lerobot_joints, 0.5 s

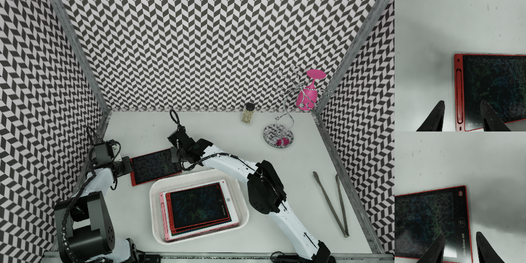R joints 51 144 127 -37 10 37, 417 163 67, 51 34 -79, 25 -94 -25, 38. L joints 17 85 46 -16 10 -6, 355 379 71, 58 -2 -81, 28 -94 22, 41. Camera -120 75 882, 63 0 -77, 1 -100 0
{"right_j1.pos": 51.1, "right_j2.pos": 143.5, "right_j3.pos": 127.4, "right_j4.pos": -37.1, "right_j5.pos": 10.4, "right_j6.pos": 37.1, "right_grip.pos": 41, "left_j1.pos": 17.1, "left_j2.pos": 85.0, "left_j3.pos": 46.1, "left_j4.pos": -16.0, "left_j5.pos": 9.8, "left_j6.pos": -6.0, "left_grip.pos": 45}

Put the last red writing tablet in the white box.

{"right_j1.pos": 51.1, "right_j2.pos": 146.9, "right_j3.pos": 128.7, "right_j4.pos": -36.7, "right_j5.pos": 12.2, "right_j6.pos": 35.9, "right_grip.pos": 42, "left_j1.pos": 16.6, "left_j2.pos": 88.8, "left_j3.pos": 43.2, "left_j4.pos": -8.9, "left_j5.pos": 8.0, "left_j6.pos": -5.0, "left_grip.pos": 45}
